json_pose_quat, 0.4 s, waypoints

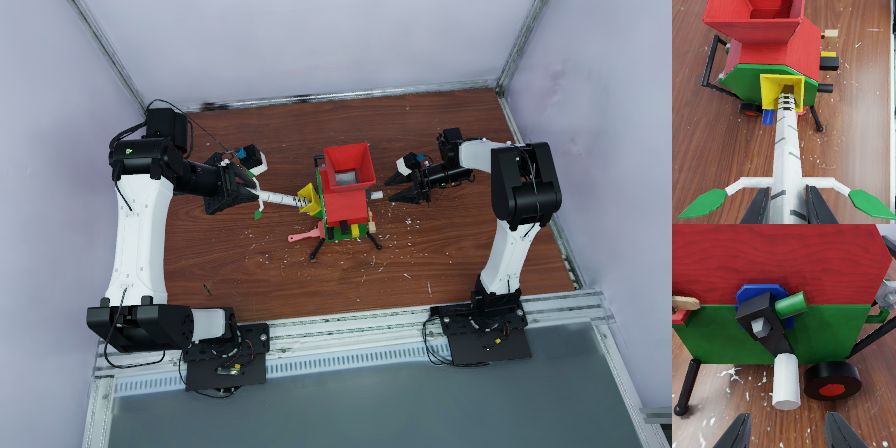R 320 -128 95, -4 94 -34, 100 5 0, 42. L 225 191 292, 20 -64 -75, -98 -16 -12, 19. Camera -199 45 936, 46 -2 -89, -9 -100 -2
{"right": {"position": [0.320, -0.128, 0.095], "rotation": [0.418, -0.566, -0.590, -0.396], "gripper": 0.042}, "left": {"position": [0.225, 0.191, 0.292], "rotation": [0.185, 0.698, -0.621, 0.306], "gripper": 0.019}}

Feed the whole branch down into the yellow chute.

{"right": {"rotation": [0.418, -0.565, -0.590, -0.397]}, "left": {"position": [0.229, 0.191, 0.289], "rotation": [0.186, 0.697, -0.623, 0.303], "gripper": 0.007}}
